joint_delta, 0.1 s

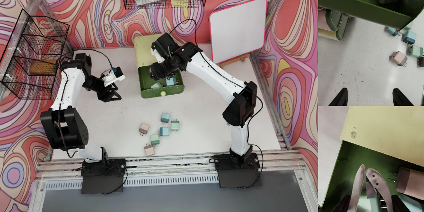R joints 43 114 117 -63 -3 21, 350 40 234, 33 39 -86, 44 -87 -23, 50. L joints 5 90 78 -76 37 72, 288 225 188, 8 -60 -80, -94 -32 14, 58. Camera -188 39 933, 47 0 -88, -4 -100 -2

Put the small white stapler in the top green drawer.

R518529523507513523480
